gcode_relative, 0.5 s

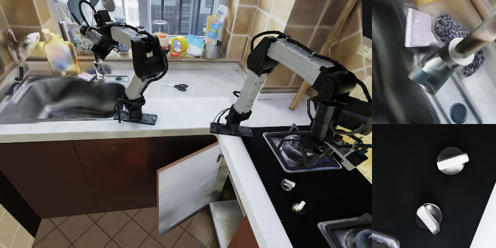R -306 -427 190, -23 -15 -96, -54 84 0, 49. L 194 448 220, 48 59 -66, 88 -28 39, 48. Camera -760 -41 663, 76 3 -65, 11 -99 8

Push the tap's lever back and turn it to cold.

T1 G91 G1 X0.3 Y-0.1 Z-0.3 A0.0 B0.0 C0.0 S49.9
T2 G91 G1 X-5.2 Y-23.8 Z-53.7 A10.5 B11.4 C-11.7 S47.3
